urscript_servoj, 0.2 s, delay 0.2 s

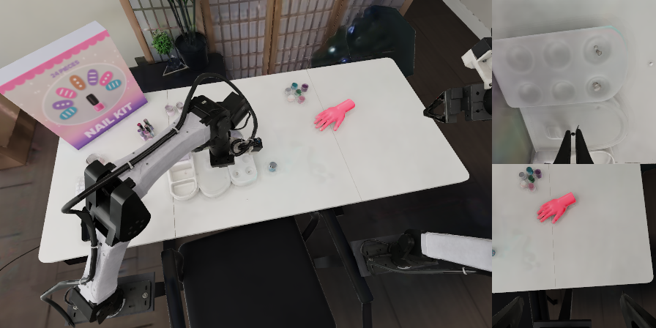R joints -14 76 100 -85 -6 -10, 269 -445 326, 49 0 -87, -2 -100 -1, 92. L joints -45 136 126 -77 1 45, 336 59 91, 5 -6 -100, -100 0 -5, 3. Camera 14 39 724, 43 -6 -90, -14 -99 0
servoj([-0.2414, 1.3341, 1.7412, -1.4879, -0.1080, -0.1826]) # right
rq_move(0) # right
servoj([-0.7938, 2.3664, 2.1985, -1.3367, 0.0194, 0.7807]) # left
rq_move(246) # left

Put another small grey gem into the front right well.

servoj([-0.8799, 2.5524, 2.4363, -1.3503, 0.1147, 0.6879]) # left
rq_move(255) # left
